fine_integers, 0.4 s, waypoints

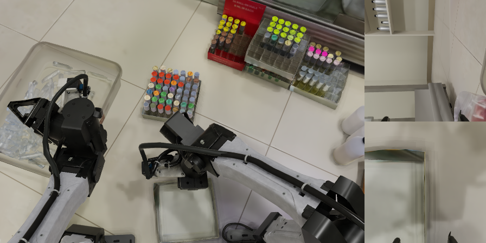R 163 -13 70, -2 24 -97, 100 5 -1, 38. L 279 332 235, 42 91 -6, -1 -6 -100, 56. Camera -19 0 845, 39 -2 -92, -4 -100 0
16266,-1287,7048,-20363,-21343,-2416,3754,27908,33206,23474,-16012,3433,-3448,5610

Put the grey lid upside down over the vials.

16177,-1381,4099,-20271,-21431,-2309,3778,27901,33208,23449,-16007,3440,-3444,5632
